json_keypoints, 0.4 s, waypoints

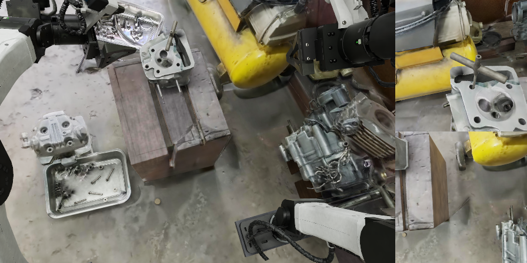R 279 -313 627, 46 1 -89, -1 -100 -2, 94. L 481 -1 503, 10 -95 -30, -99 -6 -15, 94. Camera 50 20 1025, 31 -21 -93, -26 -96 13
{"right": {"points": [223.4, -314.6, 733.5, 279.5, -255.9, 628.3, 278.8, -369.8, 626.1]}, "left": {"points": [468.8, 112.5, 539.2, 424.7, -4.5, 494.4, 537.2, 2.1, 511.6]}}

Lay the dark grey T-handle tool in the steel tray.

{"left": {"points": [506.2, 42.0, 487.8, 427.8, -62.9, 465.3, 536.9, -87.2, 488.1]}}
